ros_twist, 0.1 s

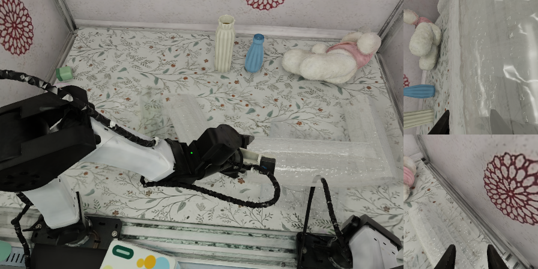R 215 -483 219, 62 -53 -58, -65 -76 1, 36. L 224 -87 89, 58 -64 -51, -66 1 -75, 43. Camera -121 3 692, 52 4 -85, 8 -100 0

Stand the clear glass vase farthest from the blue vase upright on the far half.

right_twist: {linear: {x: 0.000, y: 0.000, z: 0.000}, angular: {x: 0.00, y: 0.00, z: 0.00}}
right_gripper: {position: 0.035}
left_twist: {linear: {x: -0.019, y: 0.130, z: 0.057}, angular: {x: 0.02, y: 0.07, z: 0.04}}
left_gripper: {position: 0.045}
